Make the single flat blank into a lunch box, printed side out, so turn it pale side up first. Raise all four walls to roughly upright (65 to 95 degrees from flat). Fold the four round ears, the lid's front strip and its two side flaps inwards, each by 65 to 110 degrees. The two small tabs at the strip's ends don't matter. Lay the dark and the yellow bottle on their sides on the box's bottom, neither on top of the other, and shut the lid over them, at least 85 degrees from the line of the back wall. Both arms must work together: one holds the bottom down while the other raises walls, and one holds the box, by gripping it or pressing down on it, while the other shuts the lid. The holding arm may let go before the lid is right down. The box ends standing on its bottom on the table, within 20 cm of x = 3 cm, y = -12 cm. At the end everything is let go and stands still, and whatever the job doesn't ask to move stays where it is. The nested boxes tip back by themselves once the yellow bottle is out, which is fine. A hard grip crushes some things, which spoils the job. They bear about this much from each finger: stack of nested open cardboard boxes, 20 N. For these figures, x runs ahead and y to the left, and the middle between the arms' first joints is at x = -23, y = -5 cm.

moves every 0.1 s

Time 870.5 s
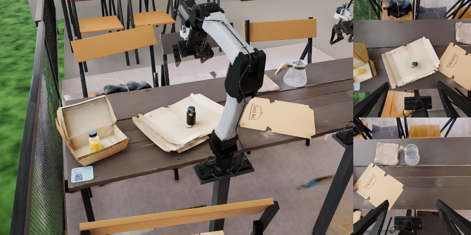C535 R674628582484588545595502531095 L508626524486588546596500529095

R493509493498505505494 L513505506502503498493
R486518487495511509494 L527510512503506495493
R477536472489517513487 L549521518502513492483
R471545463486521514489 L564526523502517489486
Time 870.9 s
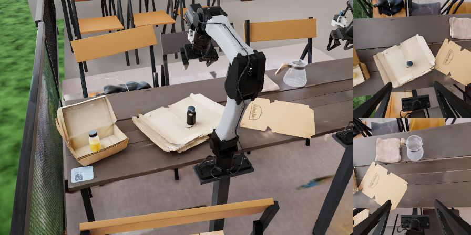C535 R669637576481591538597510523082 L518632527495589545598496519079

R470552458484524513484 L572532526501520488479
R470554459484526511489 L574535528500520487486
R470555462485527509484 L574536528499519487478
R470556463485527507489 L575537528497520487485
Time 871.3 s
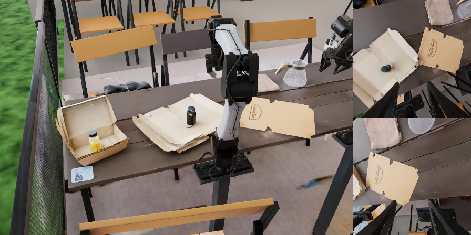C535 R658657560479595522598521503062 L543644532516591539599485494052

R469558466486527505485 L575537528496520487479
R468560469486527503490 L576537526496520487486
R472566476488525501495 L577535525496520488479
R475571482489523499500 L578533523495521488486
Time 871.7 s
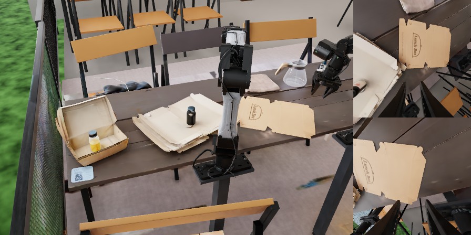C535 R649679546483598508597518483050 L567658539532591525593475472025

R486568492493516498500 L577533523495522488480
R493562499498510498500 L577532522494523489487
R498543503501505500500 L576530522495523489485
R500530503502503499500 L577531520494524489493
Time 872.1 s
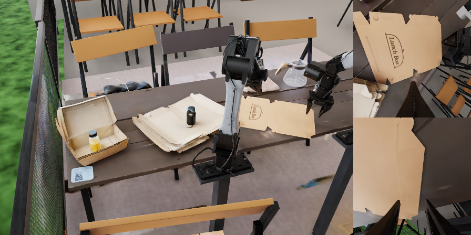C535 R648699543488599502595513473050 L590672545543590507582464456000

R500518503 L574536516492524491500
R502513502501501499500 L571540514490523492500
R504511500 L565547515493519493500
R505510500 L559554515496515493500
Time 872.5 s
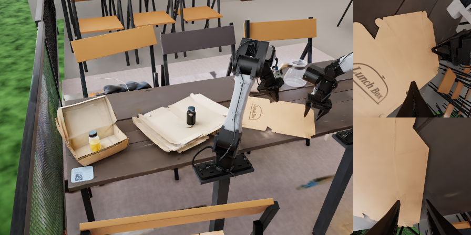C535 R647703544486599504595514472050 L611688552547588490569456443000

R505511498 L536554506496509495500
R506512497499501497500 L519550500497505497500
R507509496499500496500 L507534496498503498500
R507506496499500496500 L503523494498502498500
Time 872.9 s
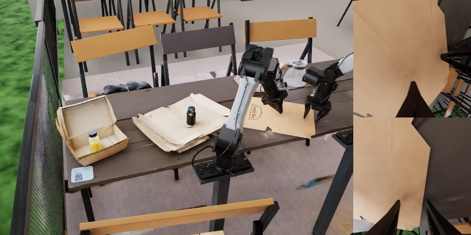C535 R647704544486599504595514472050 L617702552547587485566454441000

R506504497499500497500 L501518495498502498500
R506502498 L500517494497502499500
R506502498 L496520492496501502500
R505502498 L492523490495501505500
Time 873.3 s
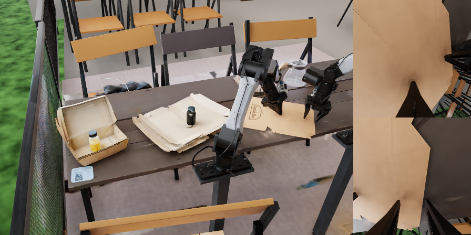C535 R647704544486599504595514472050 L617704552548587486566454440000

R505502498 L486528486494501508500
R506502498 L480535483492500512500
R506502498 L477539482491500513500
R506502498 L473543481490499514500
R505502498 L474543481490499514500
R505502498 L476543480490499514500
R505502498 L476542480490499514500
R505502498 L476542481490499514500
R505502498 L476542481490499514500
R505502498 L476542481490499514500
R505502498 L476542481490499514500
R506502498 L476542481490499514500
R498504501499501498500 L476542481490499514500
R491505505500502499500 L476542481490499514500
R487505506 L476542481490499514500
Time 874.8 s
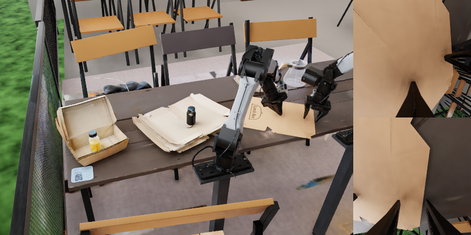C535 R647705544489599503595512471050 L617704552548587486566454440000

R484505507 L476542481490499514500
R481504508501501501500 L476542481490499514500
R479503508501500503500 L476542481490499514500
R482498506502500504500 L476542481490499514500
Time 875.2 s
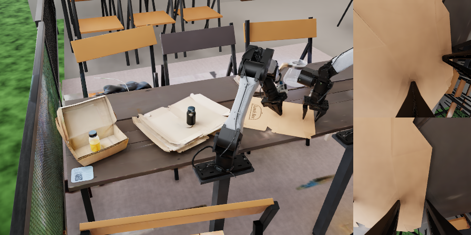C535 R646705544494600501596506471050 L617704552548587486566454440000

R486494504502500505500 L476542481490499514500
R491489503501500505500 L476542481490499514500
R494485502501499505500 L476542481490499514500
R494479502501500505500 L476542481490499514500
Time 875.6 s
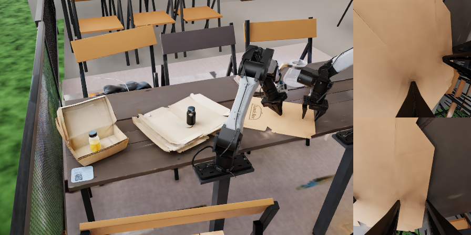C535 R646704544493600502596507471050 L617704552548587486566454440000

R493476502501499505500 L476542481490499514500
R490475502500499505500 L476542481490499514500
R488475502500498505500 L476542481490499514500
R500482499500498505500 L476542481490499514500
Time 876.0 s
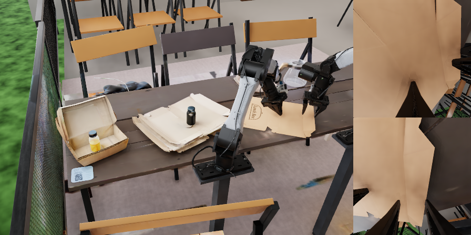C535 R644698544490599503595510472050 L617704552548587486566454440000

R512489496501497505500 L476542481490499514500
R514500497502498506500 L476542481490499514500
R513512497502499505500 L476542481490499514500
R506521496500499503500 L476542481490499514500
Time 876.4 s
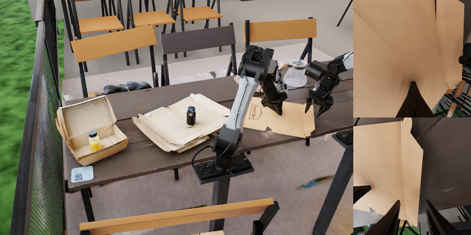C535 R648699544484599506594517472050 L617704552548587486566454440000

R499524498499500502500 L476542481490499514500
R488512502499501501500 L476542481490499514500
R480501505498502499500 L476542481490499514500
R478490505498502499489 L476542481490499514500
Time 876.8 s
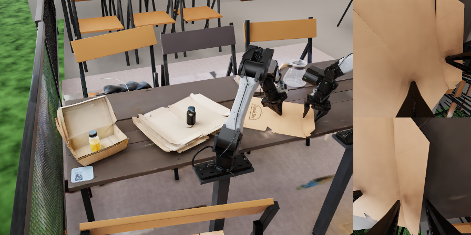C535 R645703544484599504594517472048 L617704552548587486566454440000

R479483506499501498489 L476542481490499514500
R488485504499502496484 L476542481490499514500
R491487503499502495490 L476542481490499514500
R501492498497501491488 L476542481490499514500
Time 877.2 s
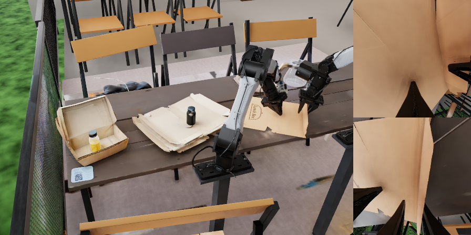C535 R638698547483598504594518472029 L617704552548587486566454440000

R507495494495500488493 L476542481490499514500
R512476490494493491500 L478542481490499513500
R516457487493487495500 L479541481490499512500
R519440496493474503500 L491514490495500505500
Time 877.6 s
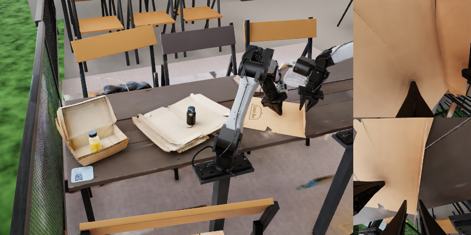C535 R638691546486599500597513478024 L617704552548587486566454440000

R520433503493463511500 L504487499499500498500
R527448521495459515489 L497472496498498502514
R530464531497456517489 L489458493496496508511
R534478539501459519487 L492442497505488519521
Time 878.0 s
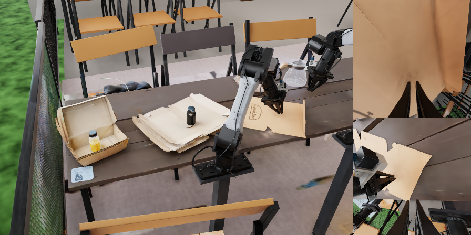C535 R646675560472596496596528505012 L616700552544589486570457443014

R532483544505462522493 L497431502515481528511
R525485536507470520490 L518440494527474528519
R518486528508478517495 L535456486535470525513
R507489511504486511500 L543479476538467517516
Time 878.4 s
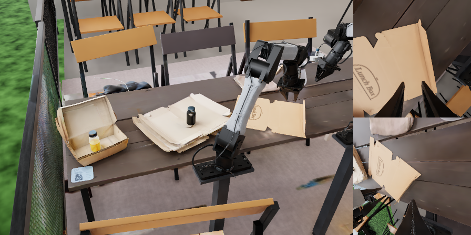C535 R656672575460591496588540525000 L624683550525596512583485447035

R500492500500492506500 L547494478541466510509
R497494494498496504500 L535511483534473505505
R497496493497498502500 L526518489527481502500
R497496493497499502500 L511515501518486501500
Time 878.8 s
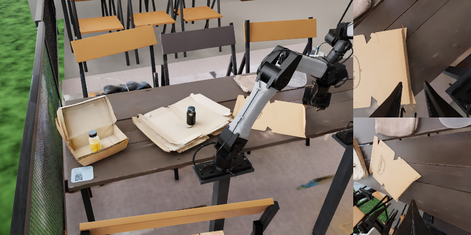C535 R656671576457590496585542532000 L642685535512588546592508461043

R497496493497499502500 L499512511511489501500
R497496493497499502500 L495507513507492501500
R497496494497499502500 L494504509505495501500
R497496496 L494505507503496502500
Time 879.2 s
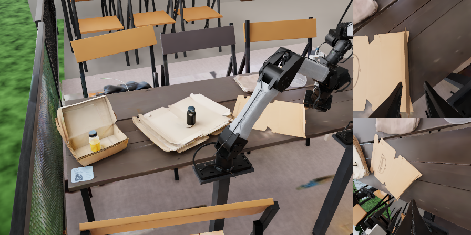C535 R656671575456590494585543531000 L642686536510585551594509467043

R498497498 L493506505502497503500
L495504505502497503500
L496505503501498502500
L497504502
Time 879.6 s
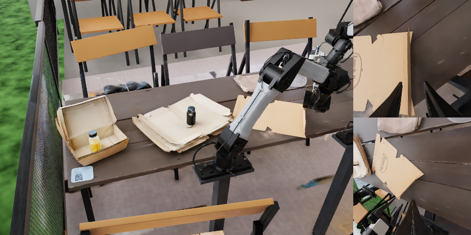C535 R656670574456589493584544531000 L641687537507584553595511470043

L498501501
hold
hold
hold
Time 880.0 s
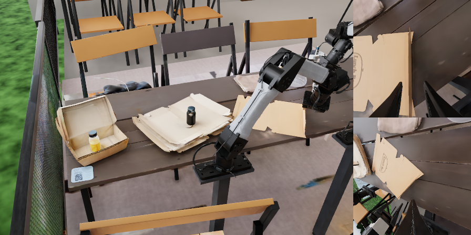C535 R656670574456589493584544531000 L641688538507584554595512470043

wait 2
L497504503500501499500
L494507508501501497500
L494520507501501498500
L499526505501501498500
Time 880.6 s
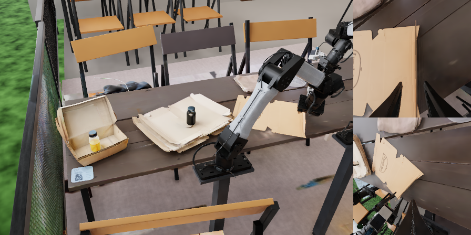C535 R656670574456589493584544531000 L636694539504585553595513472043

L507523501501502498487
L510523498500502498487
L508517497499502499462
L505509496499502500469
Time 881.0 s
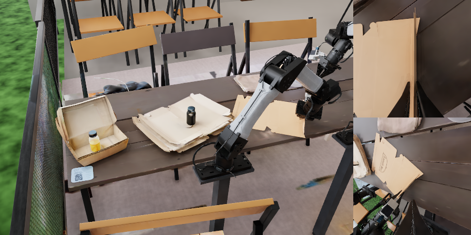C535 R656670574456589493584544531000 L637701540504585553595513472008

L507498496500502499487
L509494495500502498500
L506495495500502500500
L502496495500502501500
L500481491501505507500
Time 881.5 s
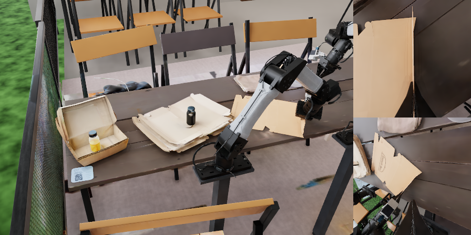C535 R656670574456589493584544531000 L637701539504585553595513472002

L499466487502509513500
L500442483504514518500
L502424481506517521500
L502412477508519521500
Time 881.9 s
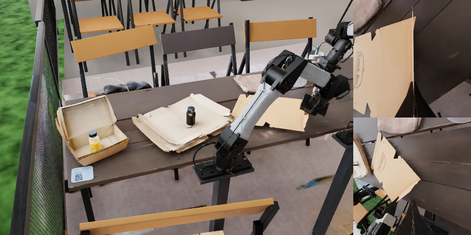C535 R656670575456589493584544531000 L638689536497583555589528463001

L500406474510520520500
L492408468510522519500
L486413464511522517500
L477423458510523517500
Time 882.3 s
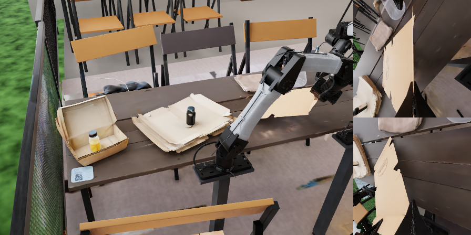C535 R656670575456589493584544531000 L639666527497577564574544450001

L472430454510524515500
L467437450508524513500
L463443447507525511500
L463448445503526507500
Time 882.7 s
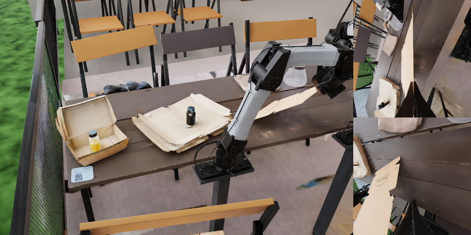C535 R656670575456589493584544531000 L631648511506573569556555437001

L463452443499528505500
L466450441491530499500
L469449438483533495500
L476451450474532490500
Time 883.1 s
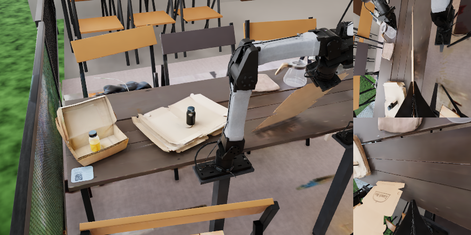C535 R656670575456589493584544531000 L621632495526576559538548421001

L484451460468530487500
L496460480472520487500
L502471493479512489500
L505487491486510494500
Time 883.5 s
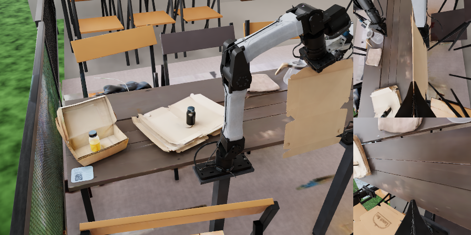C535 R656670575456589493584544531000 L618619493543582537533523408001

L506496488491509498500
L504497487495508498500
L503493489497506497500
L503490491498505496500
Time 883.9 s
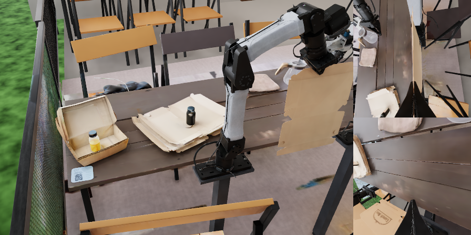C535 R656670575456589493584544531000 L619620492543585531529519406001

L502490492499504496500
L502491494499504496500
L501494495499503497500
L500495497
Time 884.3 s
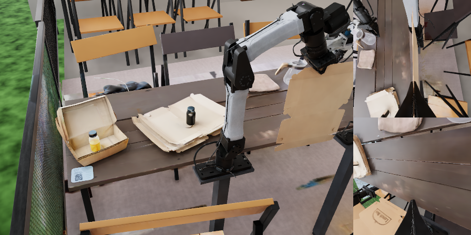C535 R656670575456589493584544531000 L619619490545584528527517405001

L500495498
L500495500
L500496500
L501498501
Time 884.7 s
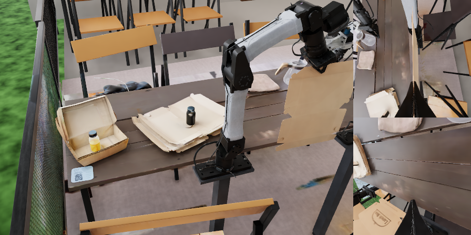C535 R656670575456589493584544531000 L619618490547584528526517405001

hold
hold
hold
hold
hold
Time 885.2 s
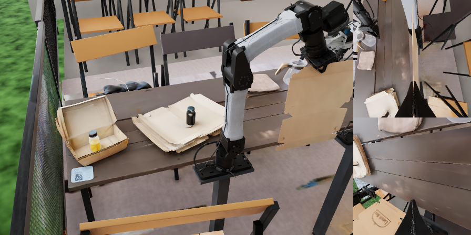C535 R656670575456589493584544531000 L619618490547583528526517405001

hold
hold
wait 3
L504510497491505495500
L508518495481510489500
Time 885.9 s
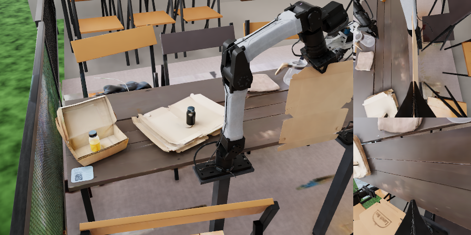C535 R656670575456589493584544531000 L619620490549584524526513404001

L499535511472511487500
L493543526467511486500
L488541545470509489500
L487534555474508491500
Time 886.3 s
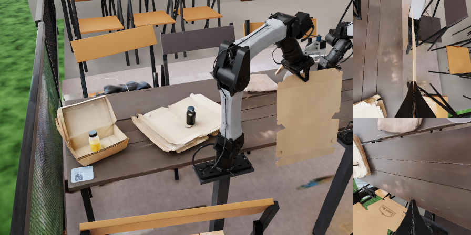C535 R656670575456589493584544531000 L612634505555583501528482406001

L489529560479509492500
L486528561482508493500
L484528557484507492500
L483530553484506491500
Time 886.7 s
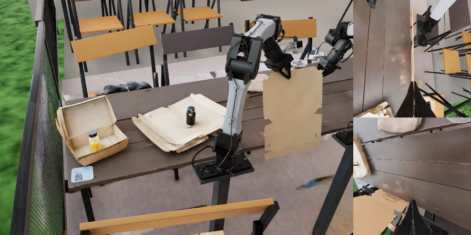C535 R656670575456589493584544531000 L606645531559580488528466410001

L484538548483506491500
L485546545480505491500
R501500501500502500500 L488555538479504491500
R501501502499505499500 L489561533478503490500
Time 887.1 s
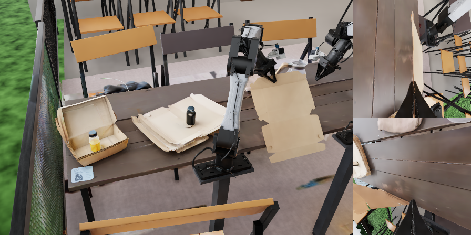C535 R656670575456589493584544531000 L601663551563574477525452416001

R494505498494517496500 L492567522477502491500
R487510492489528493500 L495570515478501491500
R474517481482542489500 L498566505480501492500
R466522472478552487500 L500560500482500492500
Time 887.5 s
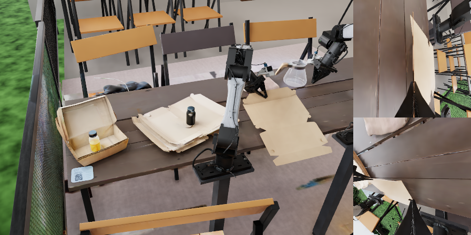C535 R650674571461592492592539505000 L599688559566566464522438425001

R461522469479559486500 L500545495487500494500
R460523470482563486500 L500535493490499495500
R461524471485563487500 L500523492493499496500
R460525470487562488500 L500519490492498496500
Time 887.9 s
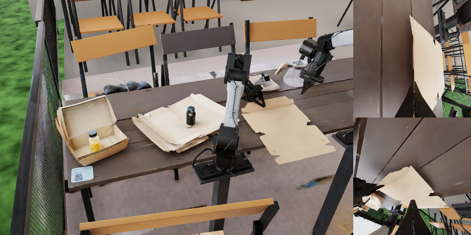C535 R636682558471595489587521455000 L599698559566564462520435427001

R469521473490548490500 L500512489491499497500
R477516477493533493500 L501505488490499498500
R490511489496521495500 L501502489490499498500
R500510497498514496500 L501501489491499498500
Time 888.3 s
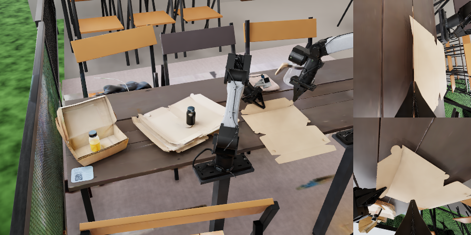C535 R627685550474596490571513431000 L599700559567564462520435427001

R505508500499509496500 L501501489491499498500
R506507499500505497500 L501502488490499498500
R506507498500503497500 L501502488490499498500
R507507498500502497500 L501502488490499498500
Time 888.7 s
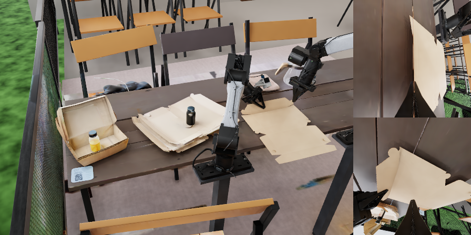C535 R628686550475596491568511427000 L599700559567563461520434427001

R506505499500502497500 L500501489491499499500
R503502500 L500500491493499499500
L500498495496499500500
L500498497
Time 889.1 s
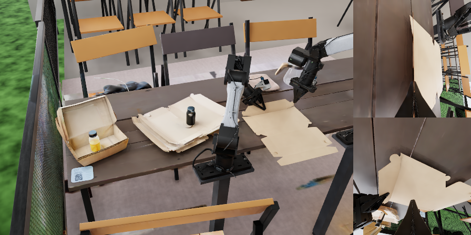C535 R629687550476597492567510426000 L599700557568560458520430432001

L499499498
hold
hold
hold
hold
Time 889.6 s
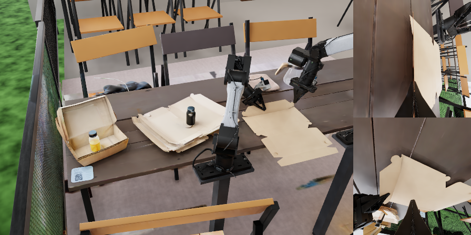C535 R629687550476597492567510426000 L599700556568560457520429433001

hold
L500498501
L500498502
L500498502
L500498502
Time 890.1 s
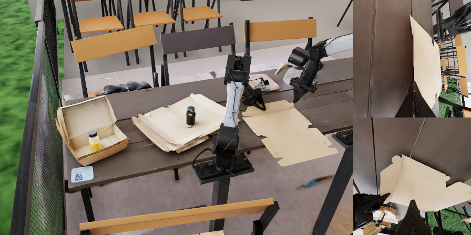C535 R629687550476597492567510426000 L599701556568559457520428433001

L500498502
R487515502501500502500 L500500502
R473531505503500504500 L500503502
R474546503502499503500 L500505502
R480550503502498502500 L500507502
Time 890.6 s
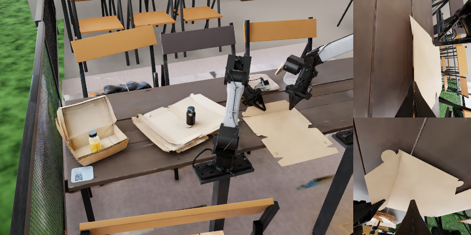C535 R625698549478597490568508427000 L599701556568560457521428433001

R489536504502500502500 L500506501
R492523505502500502500 L500505501
R493512505 L499503501
R496510503501500501500 L500499501
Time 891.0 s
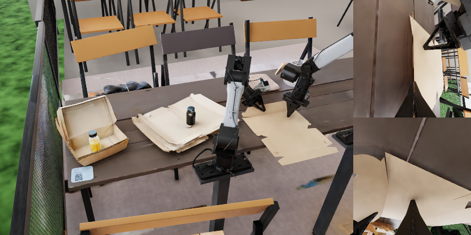C535 R624705548478597490568508428000 L599702556567561458522429433001

R502512500500500498500
R507514498499500495500 L501498500
R513517495498501492500 L501498500500501498514
R519521492497501489500 L501498500500501498512
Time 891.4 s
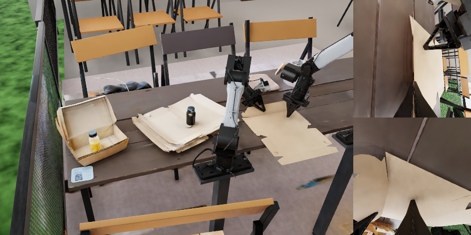C535 R624705549478597490568508427000 L599702556567561458522429433008

R525525490496501487500 L501502507505501499517
R530528487495500485500 L501507514509501499507
R529528487495500485500 L496505515525500506508
R529528487495500485500 L490503515540499513505
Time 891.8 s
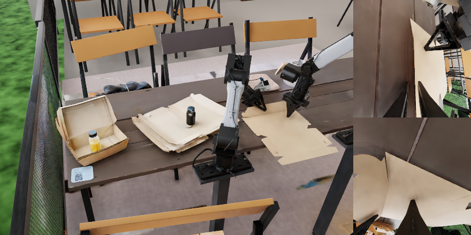C535 R624705549478597490568508427000 L598702556567564463522434428022

R526526490496500487500 L475501504546502521500
R523523492497500489500 L466500506548506525500
R523523492497500489500 L462501505539507524500
R523524491497500488500 L458502499529506523500
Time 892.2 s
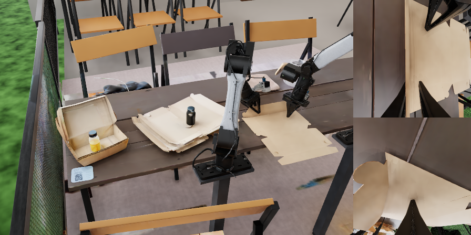C535 R624705549478597490568508427000 L588699549551585487529469409024

R523524491497500488500 L460503493517504518500
R523524491497500488500 L464502488508503514500
R523524492497500488500 L469502492500496509500
R523524492497500488500 L473503494493489507500
